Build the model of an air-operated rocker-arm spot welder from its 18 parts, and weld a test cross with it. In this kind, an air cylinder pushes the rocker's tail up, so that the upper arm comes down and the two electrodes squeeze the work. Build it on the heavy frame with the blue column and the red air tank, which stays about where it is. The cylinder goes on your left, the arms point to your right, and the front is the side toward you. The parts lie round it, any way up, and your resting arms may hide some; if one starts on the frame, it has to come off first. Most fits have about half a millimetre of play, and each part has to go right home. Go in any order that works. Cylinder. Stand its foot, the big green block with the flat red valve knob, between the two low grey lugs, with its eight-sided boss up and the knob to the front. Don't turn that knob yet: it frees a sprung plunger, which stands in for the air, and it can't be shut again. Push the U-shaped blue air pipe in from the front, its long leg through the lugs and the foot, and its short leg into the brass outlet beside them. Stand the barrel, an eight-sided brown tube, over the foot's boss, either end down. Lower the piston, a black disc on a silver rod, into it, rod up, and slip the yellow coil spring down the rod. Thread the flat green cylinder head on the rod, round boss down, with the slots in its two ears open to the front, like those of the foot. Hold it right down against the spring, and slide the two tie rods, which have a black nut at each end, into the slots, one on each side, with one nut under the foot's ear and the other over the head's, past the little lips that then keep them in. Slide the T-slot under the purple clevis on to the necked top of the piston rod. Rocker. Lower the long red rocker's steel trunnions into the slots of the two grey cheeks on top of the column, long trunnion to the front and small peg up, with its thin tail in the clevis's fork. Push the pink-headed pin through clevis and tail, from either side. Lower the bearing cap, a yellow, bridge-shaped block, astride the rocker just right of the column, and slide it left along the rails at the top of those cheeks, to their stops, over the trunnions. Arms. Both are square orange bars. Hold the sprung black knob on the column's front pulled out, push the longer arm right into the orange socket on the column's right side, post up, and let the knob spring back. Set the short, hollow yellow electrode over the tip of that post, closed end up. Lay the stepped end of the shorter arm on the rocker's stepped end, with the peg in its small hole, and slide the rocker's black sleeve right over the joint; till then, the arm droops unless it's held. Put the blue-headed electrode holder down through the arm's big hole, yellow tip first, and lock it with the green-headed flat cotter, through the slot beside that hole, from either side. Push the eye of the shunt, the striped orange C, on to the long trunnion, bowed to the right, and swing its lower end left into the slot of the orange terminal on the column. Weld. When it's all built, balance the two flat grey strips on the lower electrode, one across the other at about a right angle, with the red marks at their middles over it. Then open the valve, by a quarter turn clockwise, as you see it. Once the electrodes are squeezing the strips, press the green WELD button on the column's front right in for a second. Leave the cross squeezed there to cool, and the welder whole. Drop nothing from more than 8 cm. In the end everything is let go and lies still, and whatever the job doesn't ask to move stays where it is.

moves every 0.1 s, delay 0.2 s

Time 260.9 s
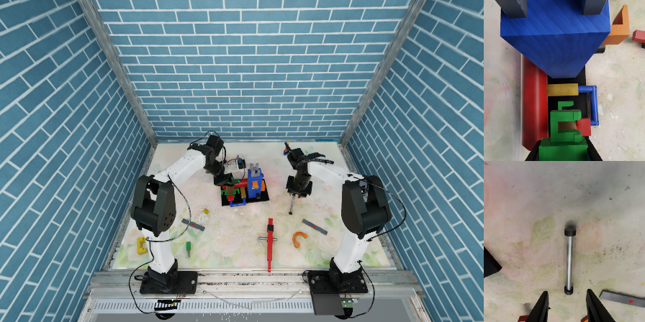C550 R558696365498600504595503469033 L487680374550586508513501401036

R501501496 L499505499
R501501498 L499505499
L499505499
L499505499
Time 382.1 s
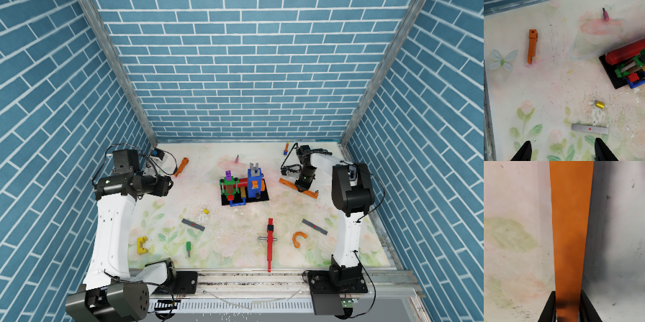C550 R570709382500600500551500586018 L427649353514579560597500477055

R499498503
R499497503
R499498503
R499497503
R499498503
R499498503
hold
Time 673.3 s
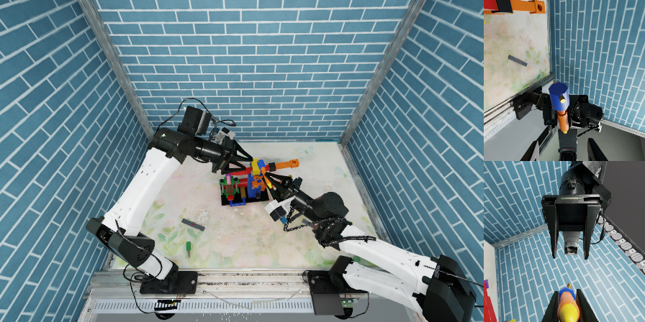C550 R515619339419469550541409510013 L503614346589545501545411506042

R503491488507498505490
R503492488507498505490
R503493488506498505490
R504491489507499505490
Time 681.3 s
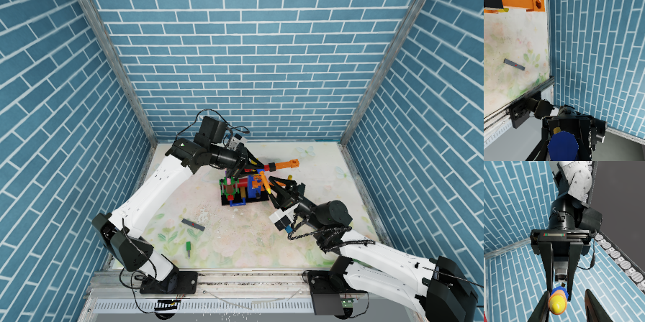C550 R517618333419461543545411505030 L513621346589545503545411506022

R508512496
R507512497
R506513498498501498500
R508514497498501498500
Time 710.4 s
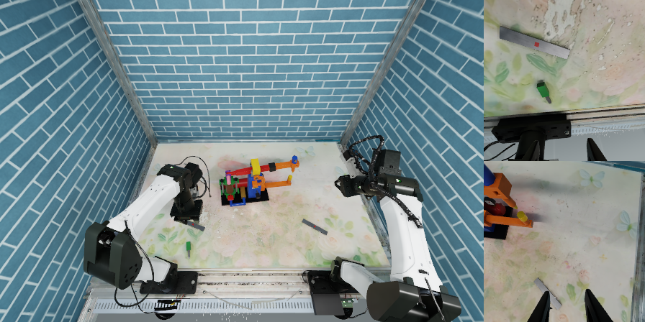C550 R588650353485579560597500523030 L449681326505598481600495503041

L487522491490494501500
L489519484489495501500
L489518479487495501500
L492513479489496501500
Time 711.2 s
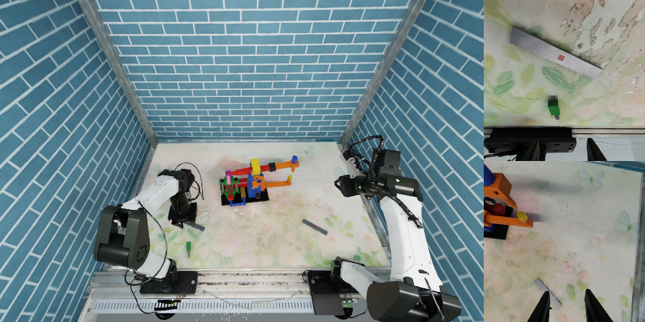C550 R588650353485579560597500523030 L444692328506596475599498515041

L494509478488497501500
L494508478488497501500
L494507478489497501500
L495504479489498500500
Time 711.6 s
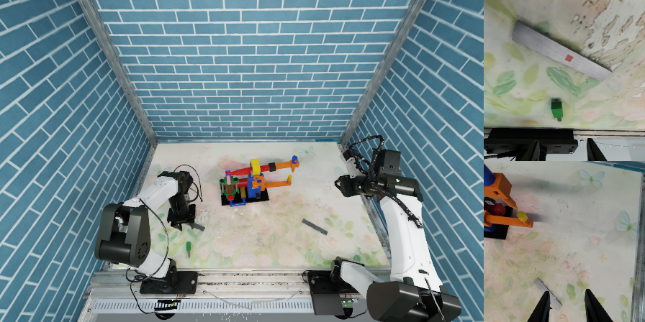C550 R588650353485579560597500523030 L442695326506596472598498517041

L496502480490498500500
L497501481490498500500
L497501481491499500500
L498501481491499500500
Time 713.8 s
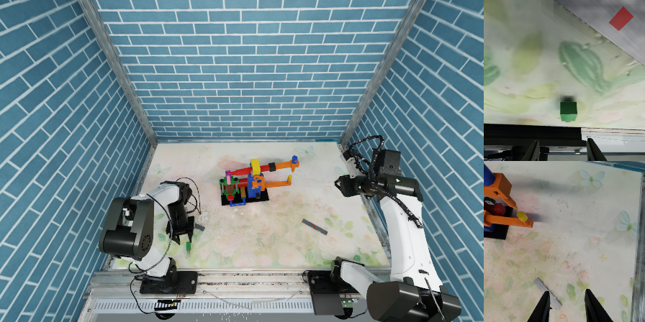C550 R588650353485579560597500523030 L441703316507590457598502520041

L503510504504500500500
L503509505504500500500
L503509504503500500500
L503510503
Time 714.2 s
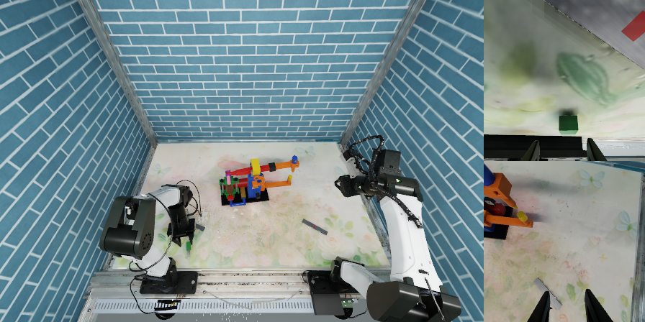C550 R588650353485579560597500523030 L441707315508591458598501520041

L503511503
L503510503503500500500
L503507504503500500500
L503505505503500500500
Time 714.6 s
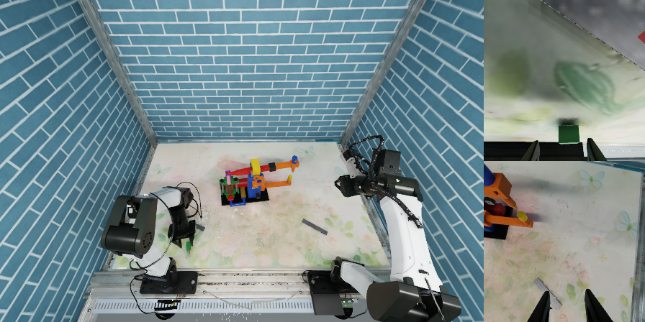C550 R588650353485579560597500523030 L441709314508590458598501520041

L503503506503499500500
L503503505
L502502504
L502502504
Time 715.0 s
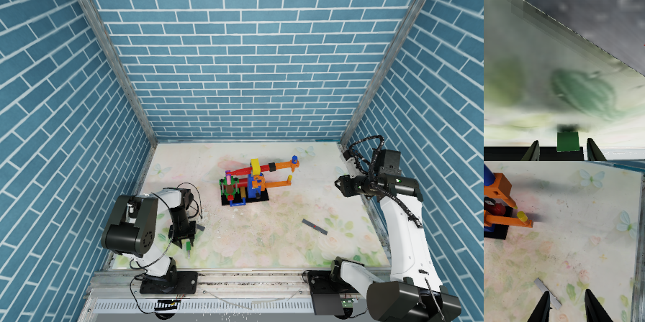C550 R588650353485579560597500523030 L441710314508591459598500520041

L502502504
L501501503
hold
hold
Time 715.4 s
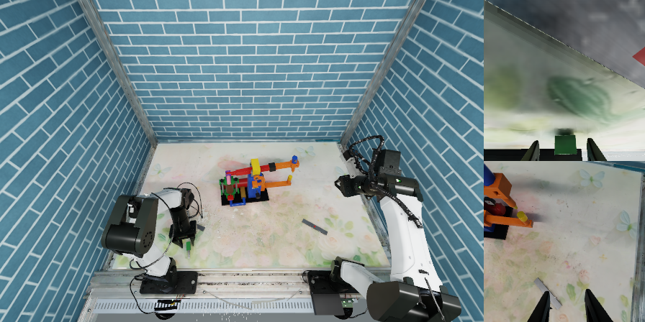C550 R588650353485579560597500523030 L442710315508591460598500520041

L500500500500500500460
L500500500500500500460
L500500500500501500482
L500500500500501500486
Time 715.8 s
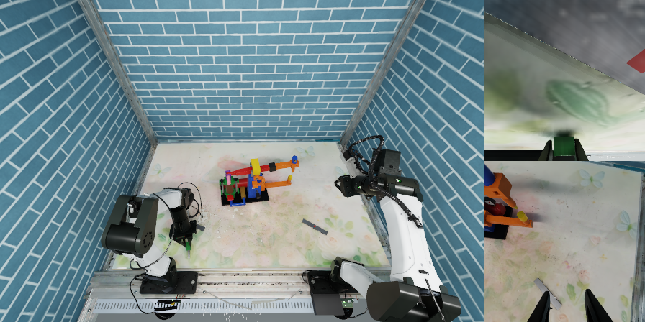C550 R588650353485579560597500523030 L442711315508592461598500520015

L500500500500501500486
L500500500500500500486
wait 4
L499496497499500500490
L499493493497500501490
L499488493497500501490
L498484493497500501490
L497480496498500502490
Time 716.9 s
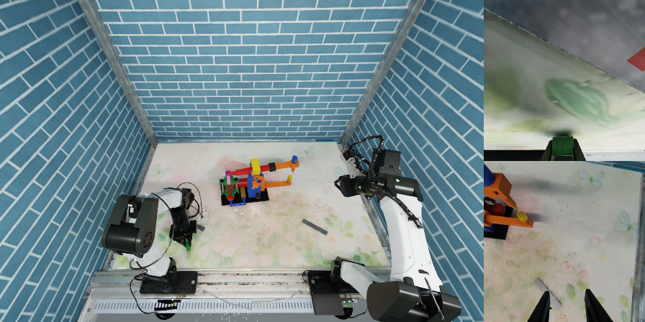C550 R588650353485579560597500523030 L442710314508591459598501520015

L496477500500501504490
L497474508503504506490
L498472513506508509490
L503469520510512511490
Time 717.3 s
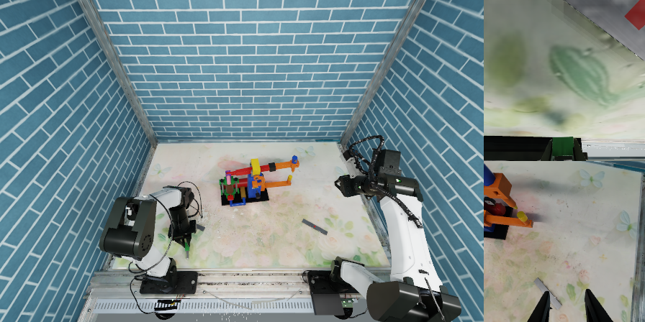C550 R588650353485579560597500523030 L442706314507591458598502519015

L507468525513515512490
L511466526516516512490
L513465526517516511490
L516462523518516510490
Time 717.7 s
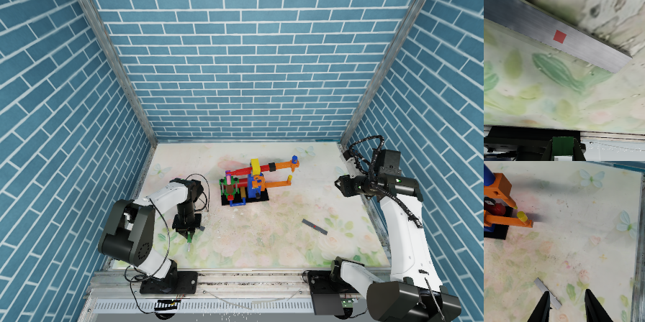C550 R588650353485579560597500523030 L446698322492595470600509502015

L518460523519515509490
L521457521521515507490
L523454519522515506490
L525451516523514505490
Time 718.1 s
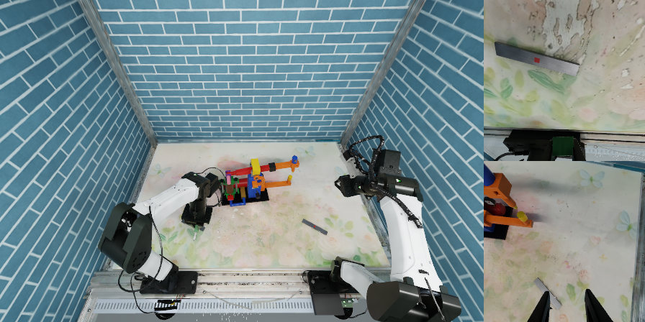C550 R588650353485579560597500523030 L454689328483598486598515486015

L527449514524514503490
L523454512522511501490
L520459511520509499490
L517463512518508497490
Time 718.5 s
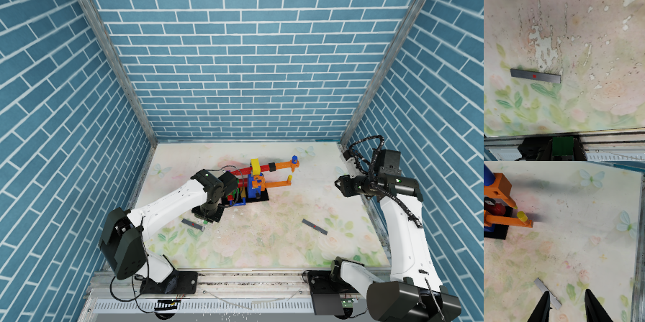C550 R588650353485579560597500523030 L467675331481597511593522469015

L519465512518508496490
L522468514518509495490
L524471515517510494490
L526473517517511492490
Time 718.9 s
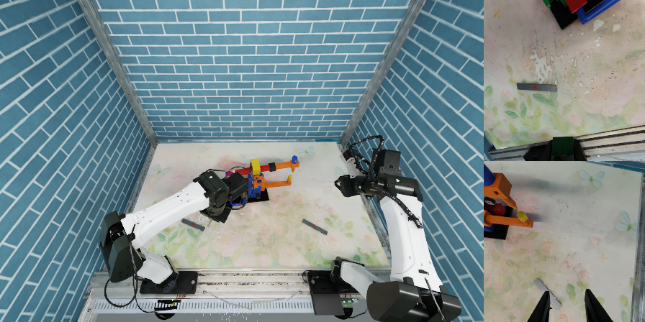C550 R588650353485579560597500523030 L472669331484596523590524463015

L528473518518512491490
L530477521518513491490
L530480523518513491490
L530484526518513491490
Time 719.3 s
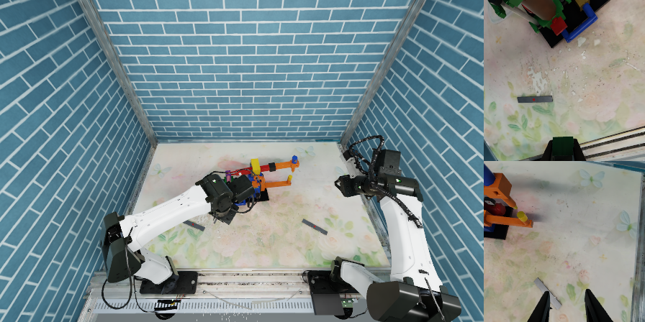C550 R588650353485579560597500523030 L480666332491594533585525453015

L530487526517513492490
L535492527519516493490
L540493529521518493490
L545494530524520494490
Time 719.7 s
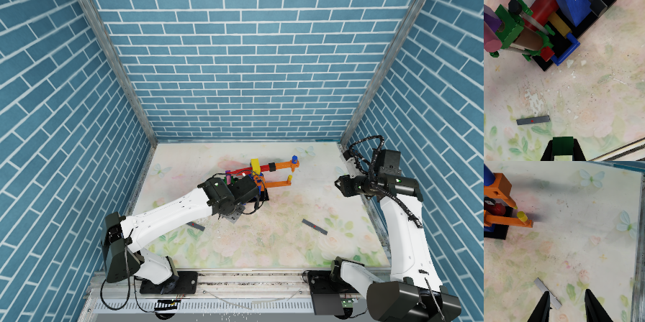C550 R588650353485579560597500523030 L486666336499591541580526446015

L547493532525520494490
L548491531526520494490
L548488531527520494490
L547484528529519494490
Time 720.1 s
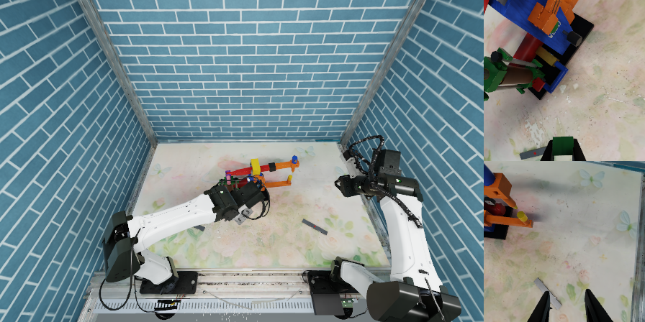C550 R588650353485579560597500523030 L496670340510585552568533434015

L547480527530518493490
L545477524530517493490
L543474523531515493490
L540471520532514493490
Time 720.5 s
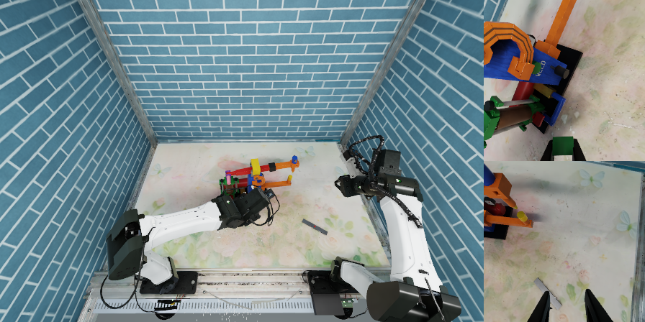C550 R588650353485579560597500523030 L507673344522575563552546428015

L538468518532513493490
L534465515533512493490
L531461513533510492490
L527458510534509492490
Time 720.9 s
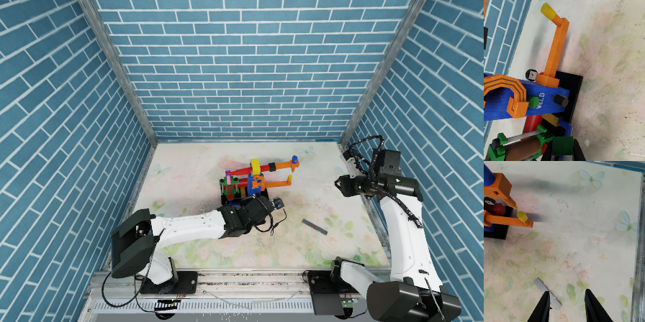C550 R588650353485579560597500523030 L516675346534559573535564432015

L524455508534508491490
L519454504534507491490
L516452500534506491490
L518453500530507491490
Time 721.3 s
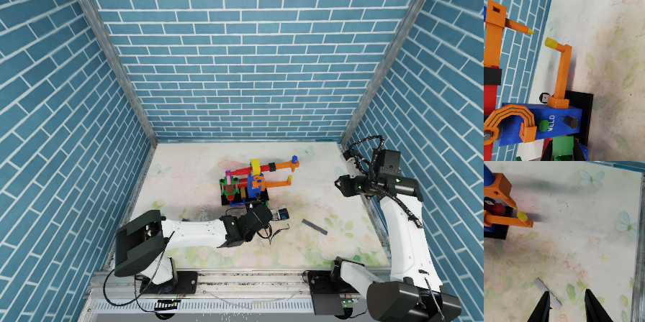C550 R588650353485579560597500523030 L521674346543544579525578443015

L520453501525507490490
L520455502521507489490
L520458500518509489490
L526462502516511491490
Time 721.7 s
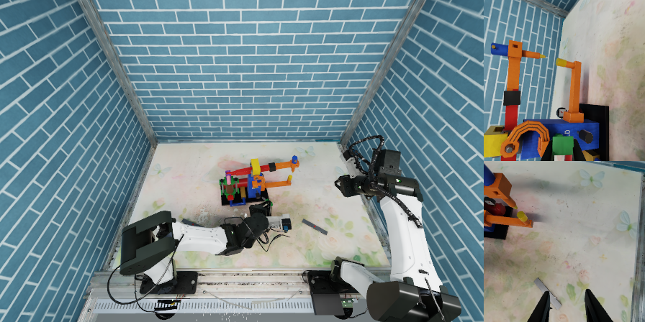C550 R588650353485579560597500523030 L525671344550528582517590459015

L531463506515512491490
L535463511514512491490
L538456514515512489490
L542449519518513488490
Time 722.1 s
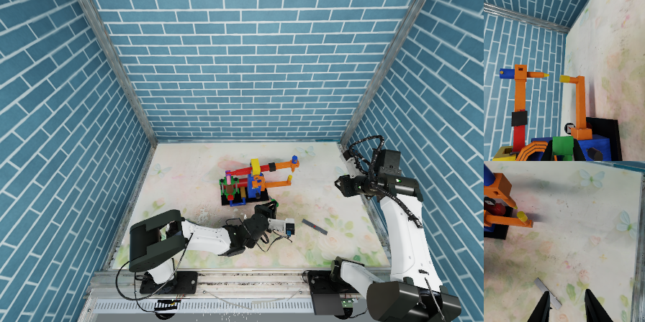C550 R588650353485579560597500523030 L532671343559523578508594466015

L545446521521515488490
L538448518519513487490
L536448519522513488490
L534447519523513487490
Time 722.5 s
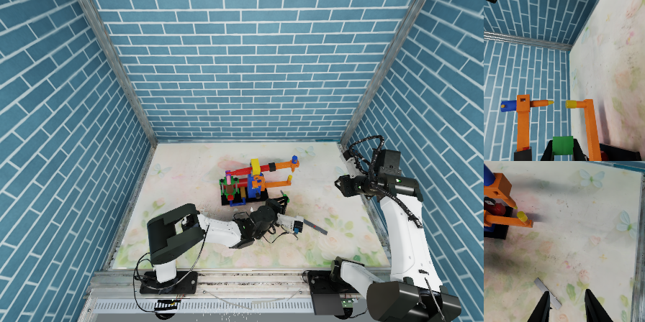C550 R588650353485579560597500523030 L543670348568517571502597474015

L529448517521511487490
L523451517520509487490
L518452515519508487490
L517452515518507487490
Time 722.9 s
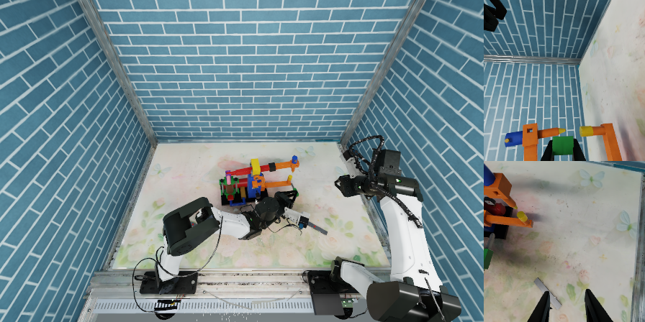C550 R588650353485579560597500523030 L552668354576510564499599486015

L510456515515504487490
L505457514512501487490
L502457513509500486490
L501458514508499486490
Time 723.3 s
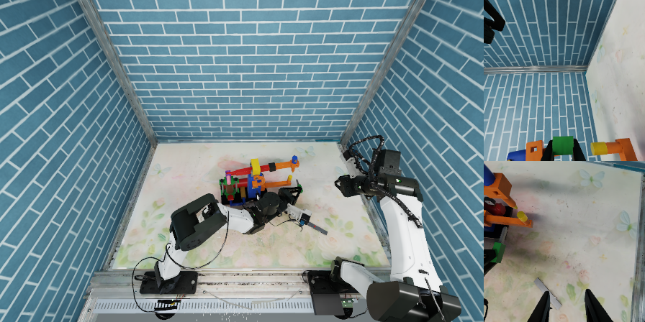C550 R588650353485579560597500523030 L557668357580506560497600494015

L500459515508499486490
L499461516507498487490
L499462515507498487490
L500461512507499487490
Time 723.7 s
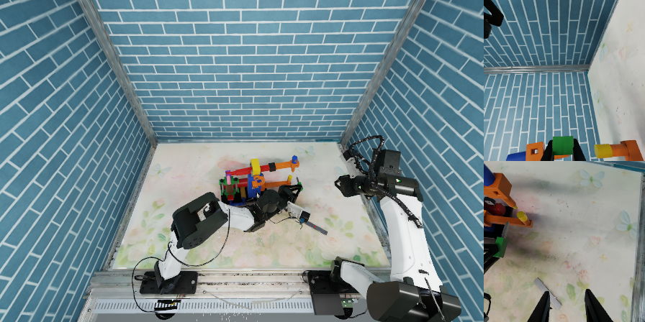C550 R588650353485579560597500523030 L557668360580505560498600495015

L501461509507499487490
L500461508507499487490
L500461507507499487490
L500461507507499487490
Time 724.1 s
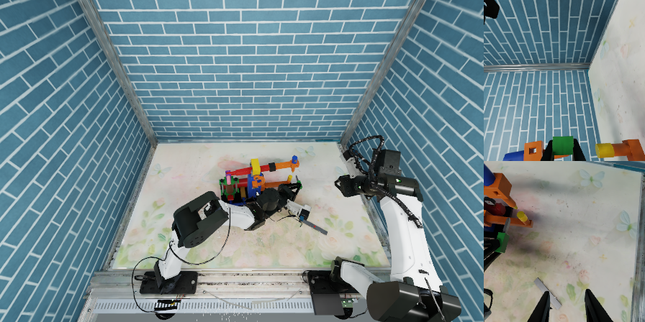C550 R588650353485579560597500523030 L557667362580505560498600495015

L500461507507499487490
L500464506507499488490
L499471504506500490490
L499480501504500493490
L499487499502500495490
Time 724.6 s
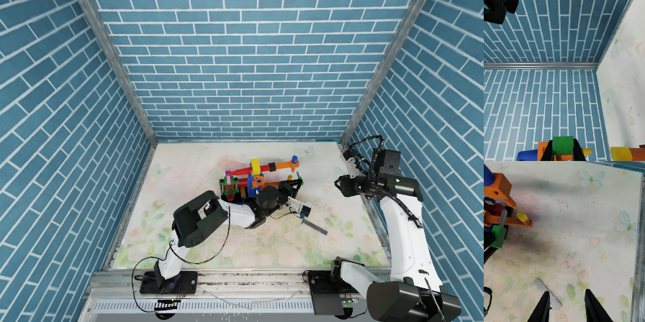C550 R588650353485579560597500523030 L557662363579498561504600498015

L500492499501500497490
L500495499
L500498499
hold
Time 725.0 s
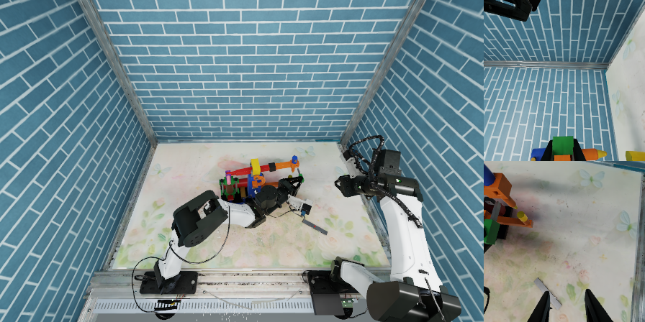C550 R588650353485579560597500523030 L557658364579492561509600501015

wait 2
L500500501
L499499503
L499499505501499500490
L498499506
L497500507
L497501508501498501490
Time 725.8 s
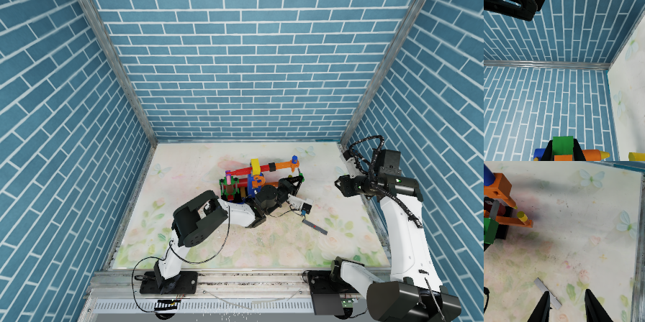C550 R588650353485579560597500523030 L557657364579491561510599501015

L498502506
L499502504
L499504503
L499504503
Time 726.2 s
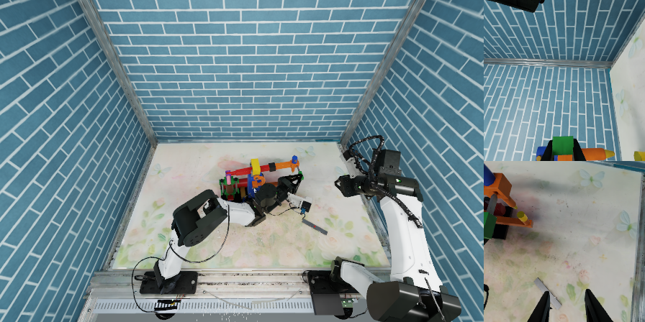C550 R588650353485579560597500523030 L556656365578490562511599502015

L499504503
L499504503
L499504503
L499504503
L500504502
L500503501
hold
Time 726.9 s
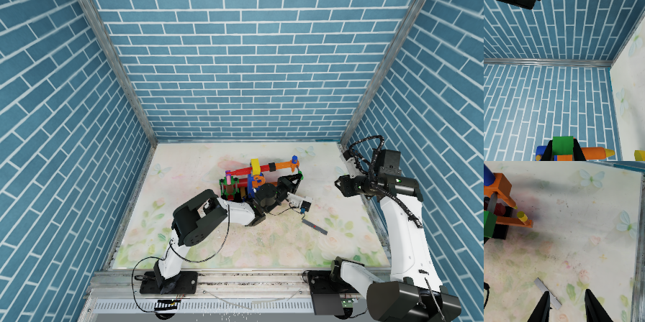C550 R588650353485579560597500523030 L556657366578491562510599502015

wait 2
L500499501
L500499502
L500499503
L499500504
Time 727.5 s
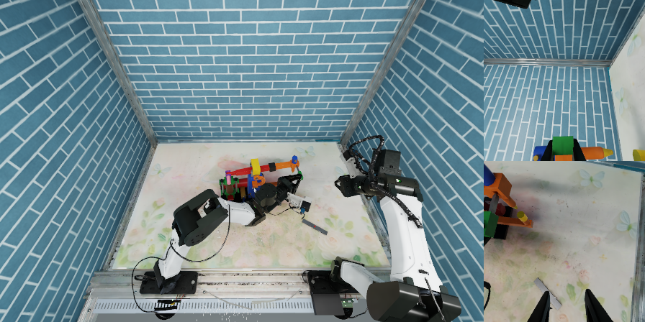C550 R588650353485579560597500523030 L556657366578491562510600503015

L499502505
L499503505
L500503504
L501504503
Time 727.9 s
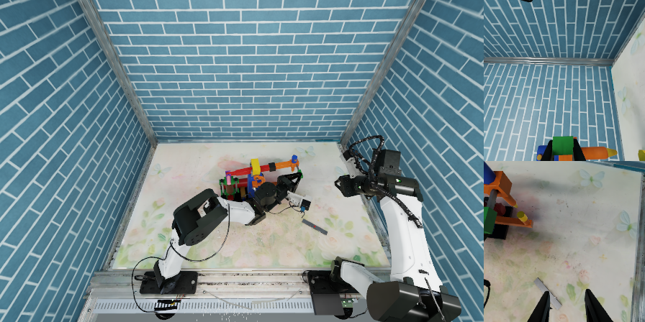C550 R588650353485579560597500523030 L556656367577490563510599503015

L501504502
L501504501
L501504501
L501504500
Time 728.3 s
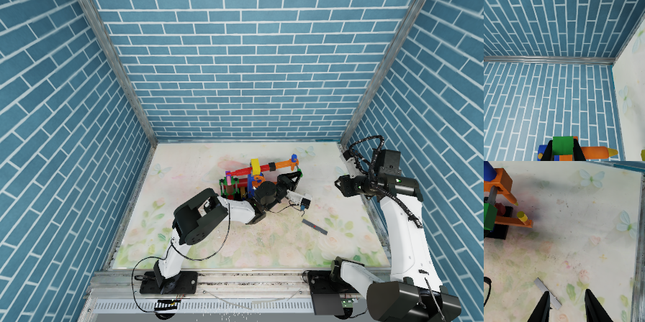C550 R588650353485579560597500523030 L556656368577490563511599503015

L501504500
L501504500
L500504500
L500503500
hold
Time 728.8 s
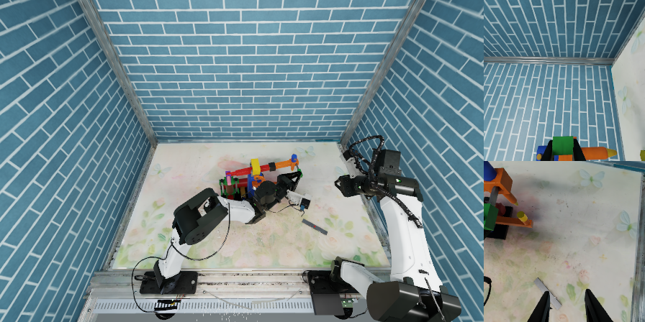C550 R588650353485579560597500523030 L556657368578490562510599503015

hold
hold
hold
L502501498
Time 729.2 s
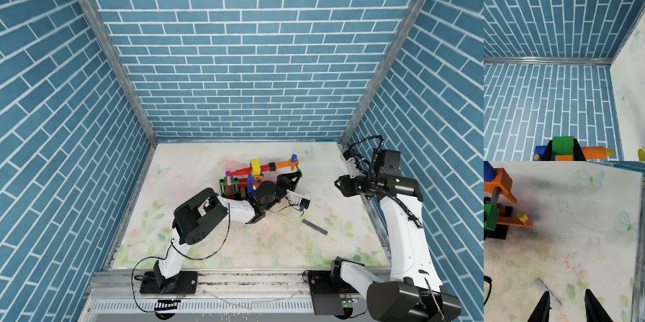C550 R588650353485579560597500523030 L556657369578491562509600503015

L503501497499499499490
L504501497499497499490
L503500498500496499490
L502499500500496499490
L501499500
L500499502
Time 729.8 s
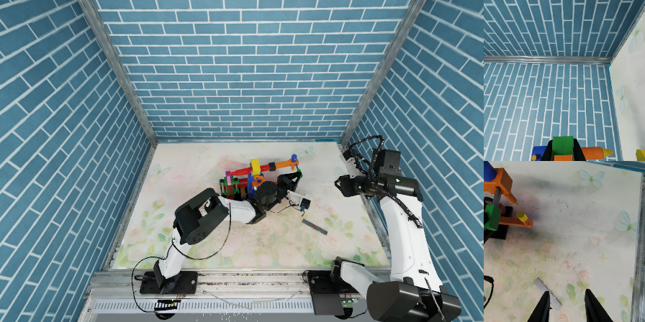C550 R588650353485579560597500523030 L556658369577491564509600502015

L499500503
L499500504
L499500503
L500500502
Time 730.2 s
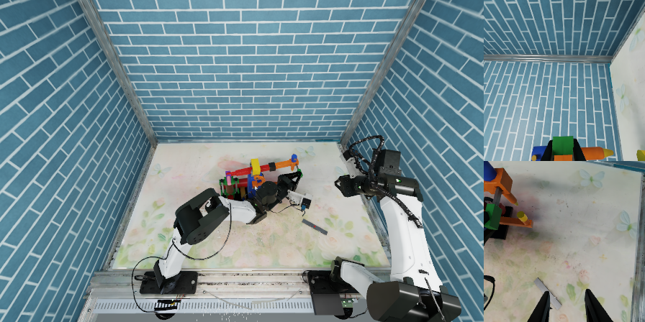C550 R588650353485579560597500523030 L556658369576491564509600503015

L499500502
L499500502
L499500502
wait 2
L499500502
L499500502
L499499503
L499499504
L498500505
L499500505
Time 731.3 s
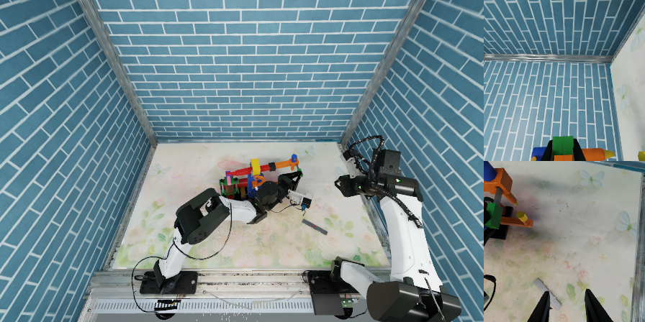C550 R588650353485579560597500523030 L557657370576491565510599503015

L499500505
L498500507
L498500507
L498500509
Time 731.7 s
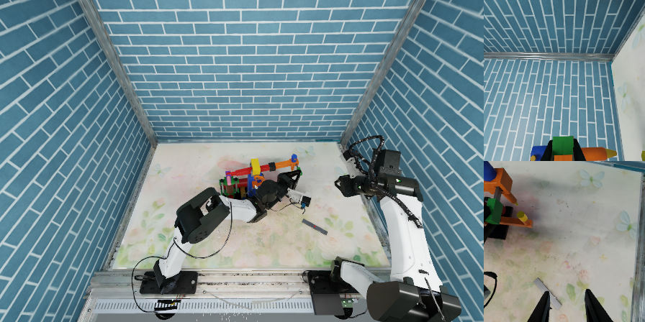C550 R588650353485579560597500523030 L556657371575491565510599503015

L498500509
L498500508
L498500506
L498500505
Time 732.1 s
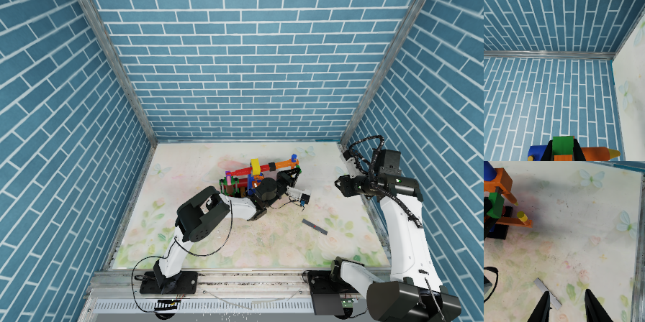C550 R588650353485579560597500523030 L556657374575490565510599503015

L498500505
L498500505
L498500505
L498500505
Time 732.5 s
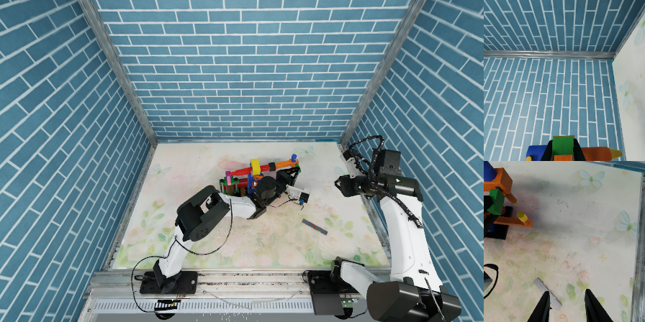C550 R588650353485579560597500523030 L556657375575490565510599503015

L499500504
L499500503
hold
hold
